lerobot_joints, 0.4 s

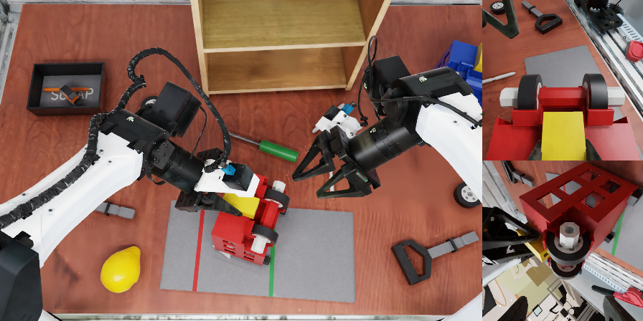R joints 16 102 81 -76 -52 18, 254 -94 181, -29 74 -61, -23 -67 -70, 63. L joints -29 99 70 -49 52 75, 234 24 146, -27 -75 -61, -94 34 0, 30. Camera 22 22 855, 37 0 -93, 0 -100 0
{"right_j1.pos": 16.0, "right_j2.pos": 101.7, "right_j3.pos": 81.1, "right_j4.pos": -76.5, "right_j5.pos": -51.8, "right_j6.pos": 18.3, "right_grip.pos": 66, "left_j1.pos": -28.7, "left_j2.pos": 99.0, "left_j3.pos": 69.6, "left_j4.pos": -48.8, "left_j5.pos": 51.6, "left_j6.pos": 75.4, "left_grip.pos": 32}

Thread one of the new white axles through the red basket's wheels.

{"right_j1.pos": 19.4, "right_j2.pos": 89.2, "right_j3.pos": 77.2, "right_j4.pos": -68.9, "right_j5.pos": -33.8, "right_j6.pos": 26.2, "right_grip.pos": 36, "left_j1.pos": -28.6, "left_j2.pos": 99.2, "left_j3.pos": 69.6, "left_j4.pos": -49.3, "left_j5.pos": 50.9, "left_j6.pos": 75.4, "left_grip.pos": 0}
